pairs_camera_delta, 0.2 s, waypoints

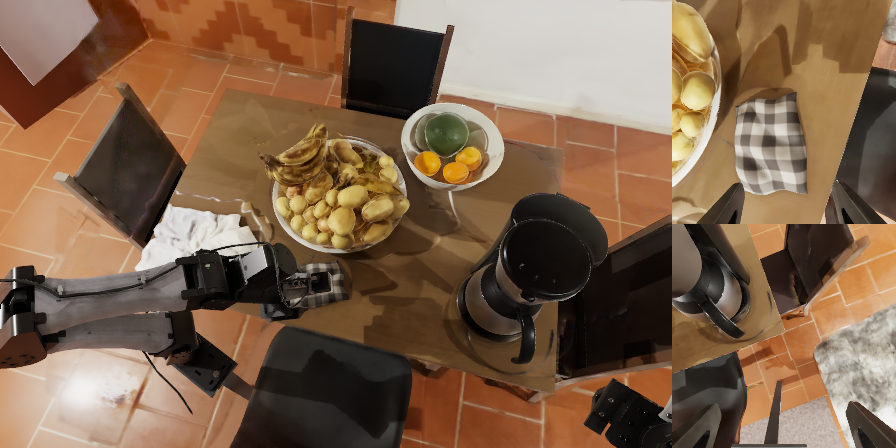R 392 253 568, 27 6 96, 82 51 -26, 92. L -69 134 865, 52 19 83, 9 96 -27, 65. Camera 934, 0 -47 -89

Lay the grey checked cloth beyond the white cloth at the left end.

L: position x=+18 y=+14 z=+46 rotation rx=-3.2 ry=-2.9 rz=+1.2 grip=-1
